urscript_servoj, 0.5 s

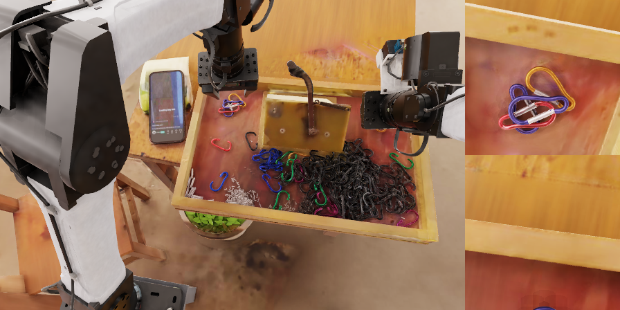R joints 6 105 56 -9 -2 -2, 418 -182 23, 51 8 -85, 15 -99 -1, 40. L joints -18 121 98 -64 -2 -29, 399 103 67, 7 2 -100, 18 -98 -1, 52. Camera 62 7 558, 38 14 -91, 16 -98 -8
servoj([0.1087, 1.8328, 0.9706, -0.1595, -0.0263, -0.0380]) # right
rq_move(148) # right
servoj([-0.3216, 2.1069, 1.7071, -1.1127, -0.0343, -0.5111]) # left
rq_move(114) # left

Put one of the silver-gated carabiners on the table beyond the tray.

servoj([0.1087, 1.8332, 0.9696, -0.1566, -0.0262, -0.0381]) # right
rq_move(171) # right
rq_move(116) # left
